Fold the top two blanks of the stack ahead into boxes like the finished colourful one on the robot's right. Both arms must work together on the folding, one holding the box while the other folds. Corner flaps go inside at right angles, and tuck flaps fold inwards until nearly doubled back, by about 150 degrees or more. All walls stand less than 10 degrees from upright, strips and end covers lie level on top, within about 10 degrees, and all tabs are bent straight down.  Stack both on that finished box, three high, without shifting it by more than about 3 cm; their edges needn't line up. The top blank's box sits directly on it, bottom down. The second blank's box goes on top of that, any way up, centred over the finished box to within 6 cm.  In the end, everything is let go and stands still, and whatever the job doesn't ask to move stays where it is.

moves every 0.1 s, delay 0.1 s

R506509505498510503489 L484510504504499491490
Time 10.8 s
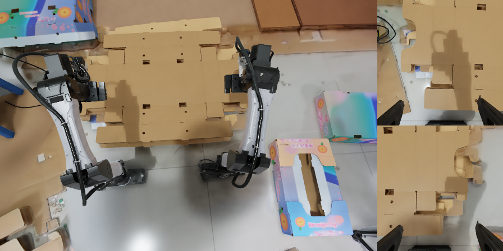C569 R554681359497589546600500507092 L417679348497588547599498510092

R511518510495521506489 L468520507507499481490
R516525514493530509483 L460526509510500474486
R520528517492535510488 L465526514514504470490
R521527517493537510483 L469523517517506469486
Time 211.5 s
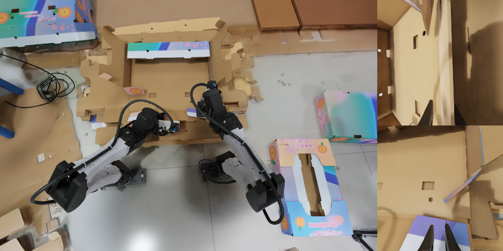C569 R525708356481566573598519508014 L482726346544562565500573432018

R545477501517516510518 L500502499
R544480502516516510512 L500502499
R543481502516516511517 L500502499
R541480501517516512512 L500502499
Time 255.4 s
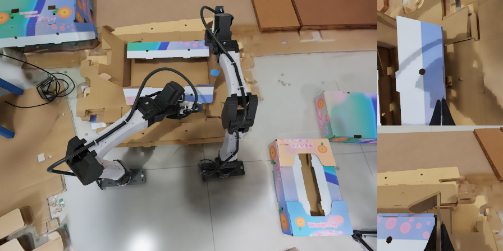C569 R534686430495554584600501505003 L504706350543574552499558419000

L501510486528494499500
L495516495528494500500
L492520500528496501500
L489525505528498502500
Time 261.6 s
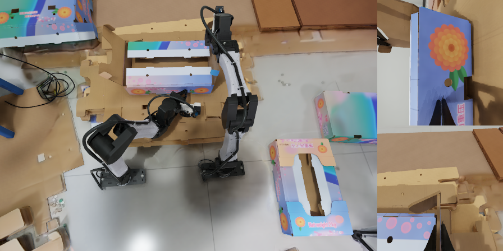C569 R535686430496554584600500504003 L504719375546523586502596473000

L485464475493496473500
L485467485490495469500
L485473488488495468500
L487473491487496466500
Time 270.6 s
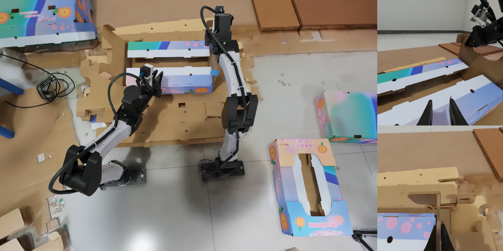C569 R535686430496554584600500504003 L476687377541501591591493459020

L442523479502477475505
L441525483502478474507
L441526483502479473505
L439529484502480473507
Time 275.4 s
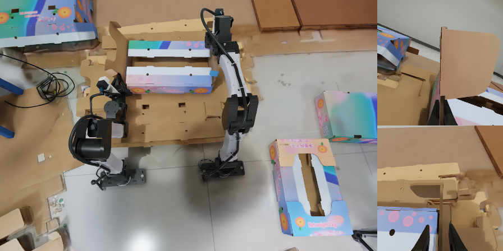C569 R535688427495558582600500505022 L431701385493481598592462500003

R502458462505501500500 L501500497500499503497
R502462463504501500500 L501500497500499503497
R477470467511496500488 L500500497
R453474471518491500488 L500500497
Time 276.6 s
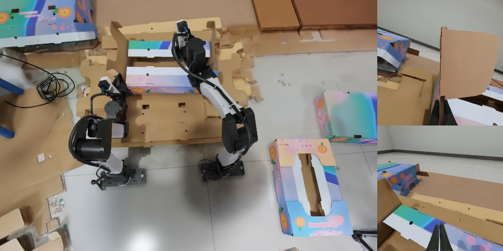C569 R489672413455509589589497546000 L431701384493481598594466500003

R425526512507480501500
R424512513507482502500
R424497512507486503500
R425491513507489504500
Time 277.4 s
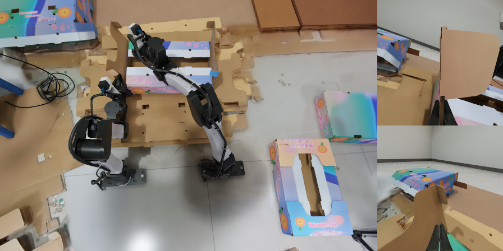C569 R439684421426498568568493573000 L431701384493481598594465500003

R497496506
R501491507502503502500
R502493507501503502500
R501498506
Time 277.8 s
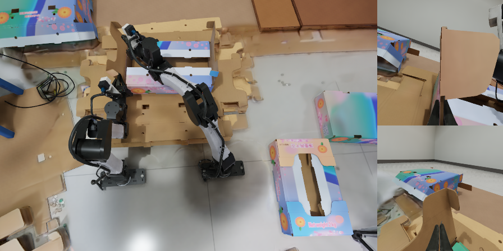C569 R435683420425497566566493575000 L431701384493481598594465500003

R501502504
R501504503
R501503502
hold
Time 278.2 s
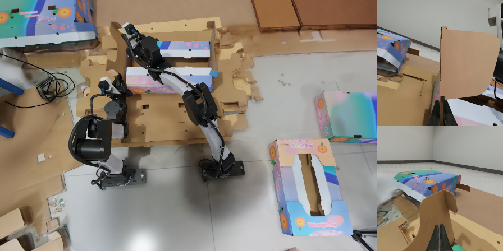C569 R435683422426497568568493573000 L431701384493481598594465500003

hold
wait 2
R494498508
R488496515
R489497514
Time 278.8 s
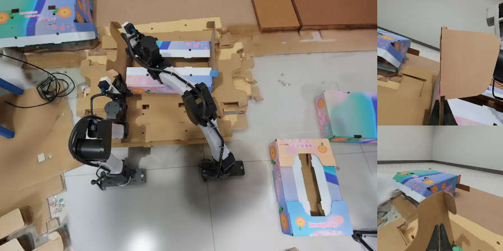C569 R434683423427497568568493573000 L431701384493481598594465500003

R491498512501500501500
R492496511
R492495511501500502500
R493496509
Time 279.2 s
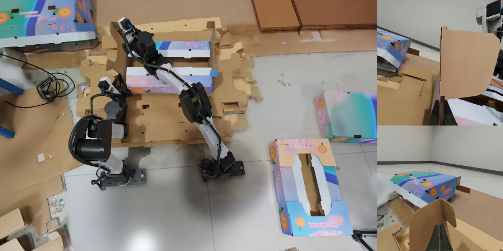C569 R430682428427496568568493573000 L431701384493481598594465500003

R495498507
R498499507
R500498507
R501498508
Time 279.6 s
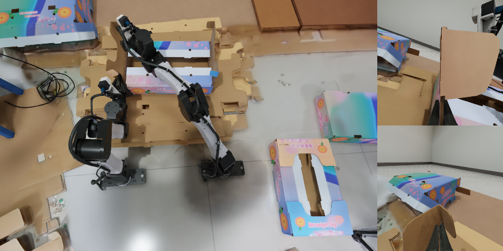C569 R429681431427495568568493573000 L431701384493481598594465500003

R503499509
R503500508
R503501505
R502501502
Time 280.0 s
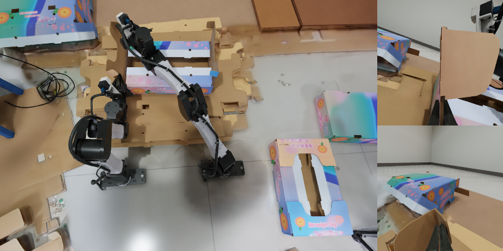C569 R429681433427494568569493572000 L431701384493481598594465500003

hold
hold
R501501501
hold
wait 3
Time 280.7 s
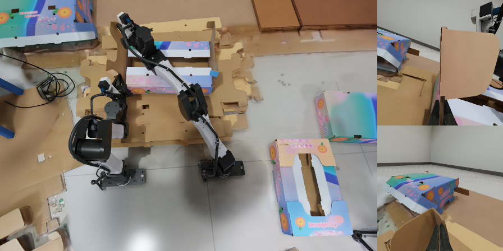C569 R429681433427495569569494572000 L431701384493481598594465500003

hold
hold
R500500503
R500500505
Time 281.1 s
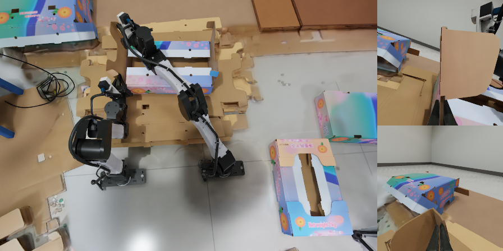C569 R429681433427495568568494573000 L431701384493481598594465500003

R501500505
R501500503
hold
hold
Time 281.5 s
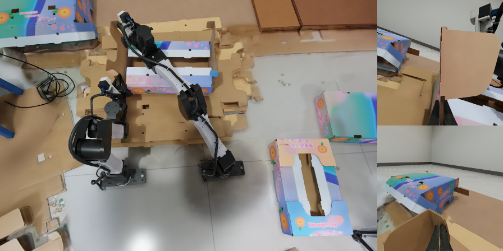C569 R429681435427495568568494573000 L431701384493481598594465500003

hold
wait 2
R504501491
R508502483
R526497466499501499500
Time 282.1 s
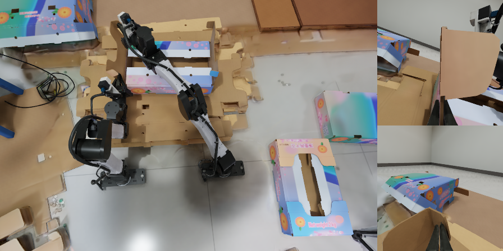C569 R430685435427496568568494573000 L431701384493481598594465500003

R543473450
R560448448502506503514
R571439455501511503507
R578447467497517501506
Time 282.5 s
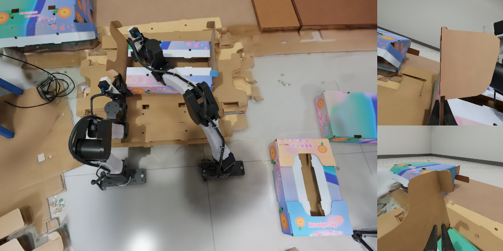C569 R441689421428503569569495572006 L431701384493481598594465500003

R581463476494521499500
R582475481492523498507
R582479482491523497505
R583478481491523497508
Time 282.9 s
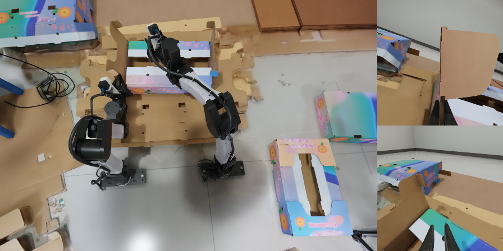C569 R466679414442513581581499558012 L431701384493481598594465500003

R583474479493524498506
R582473478494524498508
R582476478493523497506
R583483483491522497507
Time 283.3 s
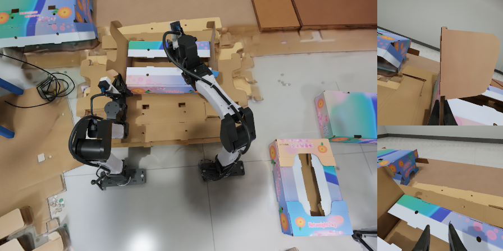C569 R491675409463528589592500538022 L431701384493481598594465500003

R582485488491522498500
R580485497492520500505
R577484502492518501500
R566491514494514502500
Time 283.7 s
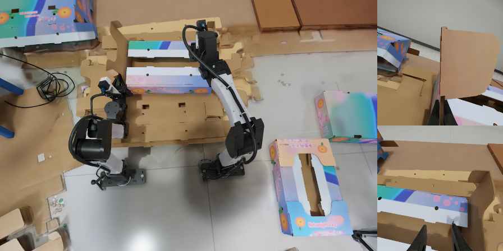C569 R519677407487547587599499515030 L431701384493481598594465500003

R551502527495511502500
R525512522495504501500
R508512509496501501500
R499498499
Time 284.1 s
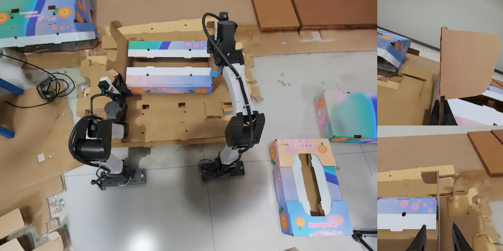C569 R536679415498554584600501502030 L431701384493481598594465500003

R497488497503499501500
R498488496503499500500
R498489496
R499490496
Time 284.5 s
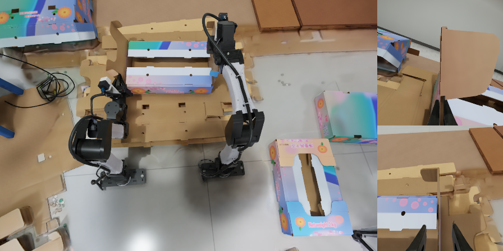C569 R536680415497554584600501502030 L431701384493481598594465500003

R499490496
R500490496
R500491497
R500494498
R500498499
hold
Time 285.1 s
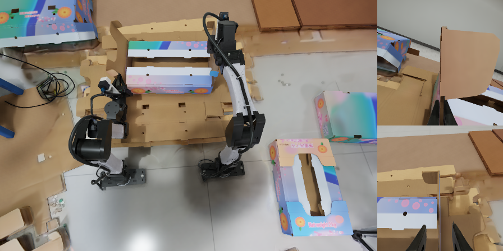C569 R536678414497553585600502502030 L431701384493481598594465500003

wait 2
R500506511
R499511522
R499512521
R498523524497500499495
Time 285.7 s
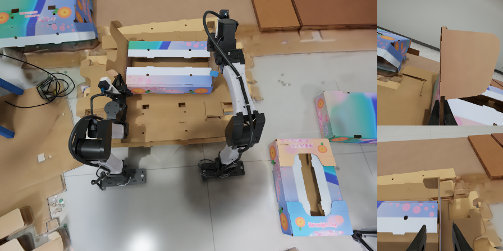C569 R536676416497550587600502502030 L431701384493481598594465500003

R498526524496500499495
R498524526497499499500
R499521519497500499500
R499519517497500499500
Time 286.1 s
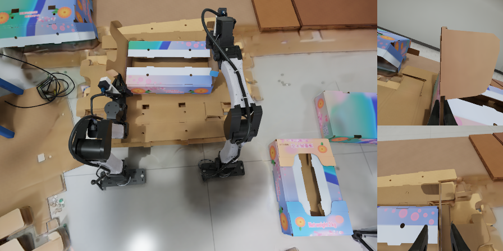C569 R535679422497551586600502503026 L431701384493481598594465500003

R500517516
R500518517
R500520516497500499500
R500520516497500499500
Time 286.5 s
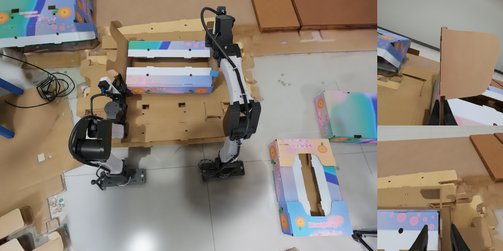C569 R535680425497551586600502503026 L431701384493481598594465500003

R500520516497500499500
R500519516497500499500
R501518513497500499500
R501517510497500499500
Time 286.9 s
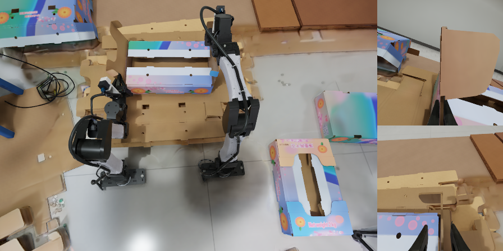C569 R534682428497551586600502503026 L431701384493481598594465500003

R501516508
R501516508
R501516508
R501516508497500499474
R501515506497500499474
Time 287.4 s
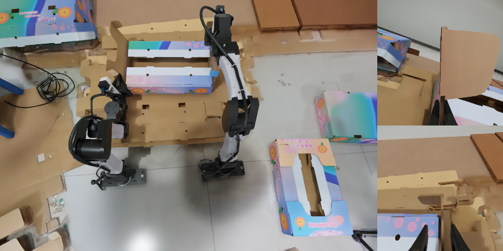C569 R534683429497551586600501503017 L431701384493481598594465500003

R501509504498500500493
R501507503
R501507502
R501507501
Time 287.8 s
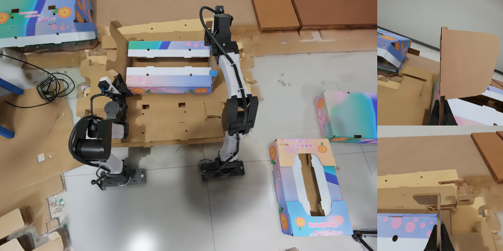C569 R534684430497552585600500503003 L431701384492481598594465501003

R501507501
R501507501
R501507501
R501507501
R501507501
R501506501
R501507501
R500506501
R500507500
R500507500
R500507500
R500507500
R500506500
R500503500
R500500500
R500496500 L500496500
R500492499 L500491500
R500486498 L501485500
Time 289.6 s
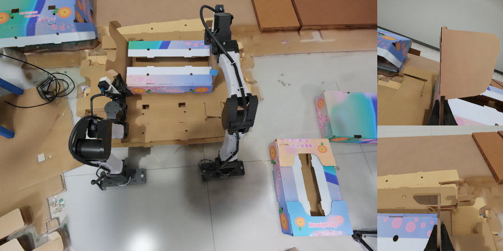C569 R534684431496552585600501504003 L431701384492482598594465501003

R501481497 L502480500
R505479491501502500498 L505479499501502500497
R509477485502503500498 L507478498502503500497
R518476475502506499498 L512479496503505500497
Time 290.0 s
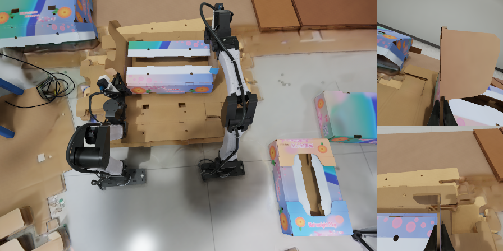C569 R534684431496555583600501505003 L431699384491485599594465503003

R526476465502508498498 L518479495504507500497
R534476455502510498498 L524480494504510499497
R537474451502511497498 L525478492504510499497
R533472453503510497498 L523478491504509499497
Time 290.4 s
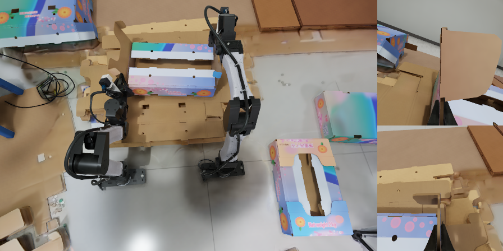C569 R541684425501557582600500499003 L435698383497488599594465499003

R531471453503510496498 L522477490505509499497
R531470453504510496498 L523478490505509498497
R530470454504509496498 L522477490505508498497
R530471453504509496498 L523476490505508498497
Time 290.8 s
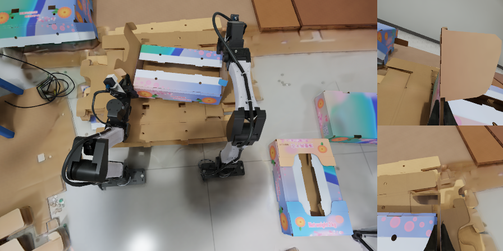C569 R550684414509560580599498490003 L442698381506491599593465491003

R530472453504509496498 L523476489505509498497
R528473454504509496498 L522476490505508498497
R528473454504509496498 L523475490505508498497
R529474453504509495498 L524475490505509498497
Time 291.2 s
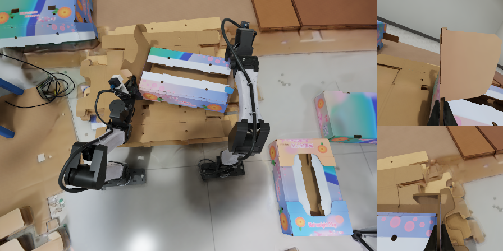C569 R559683403517561577598496482003 L449697379514493599592464484003

R528474455504509495498 L523474491506508498497
R529474454505509495498 L525474492506509498497
R530476453504510495498 L526474492506509498497
R528478455504509495498 L526473493506509497497
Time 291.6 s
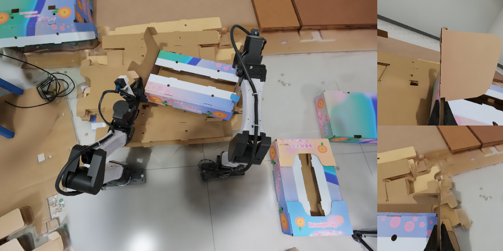C569 R568682392524563574596494474003 L457697377522495597590463478003

R529478455504509494498 L528473494506509497497
R530480454503510494498 L530472494505509497497
R528480456503509494498 L529472495505509497497
R528480456504509494498 L530472495505509497497
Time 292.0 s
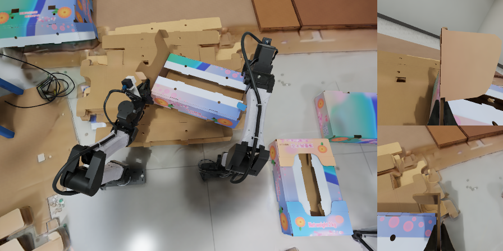C569 R577681381531564570594492466003 L465697375530496595588463471003

R528481455504509494498 L531473495506509497497
R527481457504509493498 L531474495506509496497
R527481457504509493498 L533476496506509496497
R528482456504510493498 L535476497505509496497
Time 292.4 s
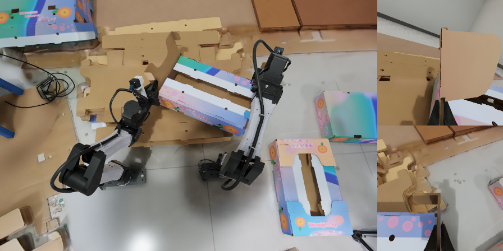C569 R586681371537564567591490459003 L474696373538497593585462464003

R526482457503509492498 L534476497505509496497
R525481457503509492498 L535475497506509496497
R526482457503510492498 L537477497505510496497
R524483459503509492498 L536478497505509496497
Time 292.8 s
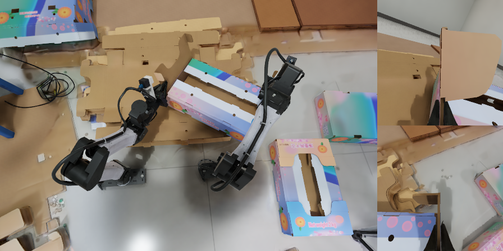C569 R596681360544564563587488452003 L485696372546497589582462457003

R523483459503509492498 L536477497505509495497
R523483458502510492498 L538478496505510495497
R521483459502509492498 L537478496505509495497
R521484458502509492498 L537478495504509495497
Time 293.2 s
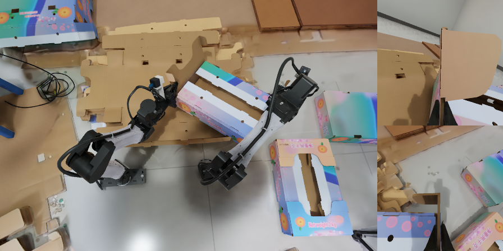C569 R606681349550564558582487444003 L496696371553496585577461450003

R521484457501510492498 L539477494504510495497
R518483460501509491498 L537477494504509495497
R517483459501509491498 L537478493504510495497
R517484458501510492498 L538478492504510495498
